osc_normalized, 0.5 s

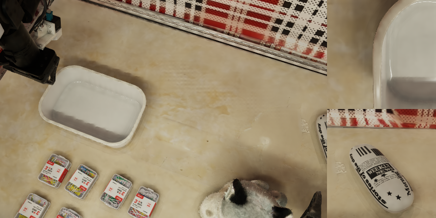R 378 -303 110, 98 -4 -22, -3 -100 5, 90. L 423 392 130, 2 2 -100, -1 -100 -2, 48. Camera 169 -13 787, 38 16 -91, 36 -93 -1

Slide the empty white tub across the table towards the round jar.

[0.000, 0.000, 0.000, 0.000, 0.000, 0.000, -1.00, 0.000, -0.002, -0.001, 0.000, 0.000, 0.000, -0.04]
